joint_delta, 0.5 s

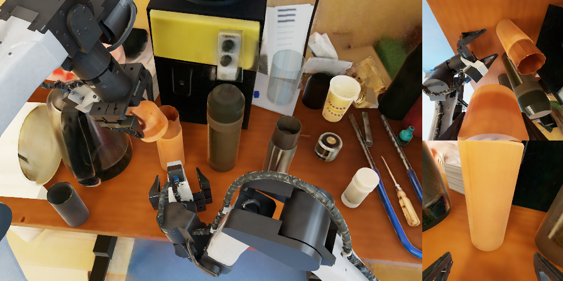R joints 66 133 54 61 54 11, 318 62 40, 97 17 -17, 18 -98 6, 93. L joints -27 104 119 -91 16 -104, 301 107 275, 9 -34 -94, 96 -22 17, 60. Camera -84 -3 735, 59 -2 -81, -1 -100 1

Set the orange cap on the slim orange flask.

R494573528716505387501 L501500504498502500460
